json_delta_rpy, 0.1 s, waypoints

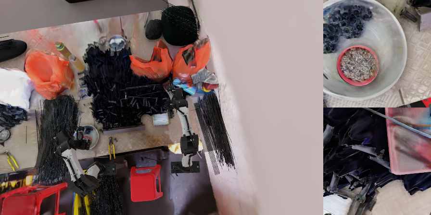R 464 -225 142, 36 17 -92, 46 -89 2, 90. L 191 400 137, 24 -5 -97, -19 -98 1, 93. Camera 74 -131 1419, 26 -1 -96, -3 -100 0

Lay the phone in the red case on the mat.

{"right": {"position": {"x": 23.4, "y": -21.8, "z": 2.2}, "rotation": {"roll": 2.1, "pitch": 0.0, "yaw": 3.9}, "grip": 0.96}, "left": {"position": {"x": 0.2, "y": -0.3, "z": 0.6}, "rotation": {"roll": 0.1, "pitch": 0.5, "yaw": -0.2}, "grip": 1.00}}
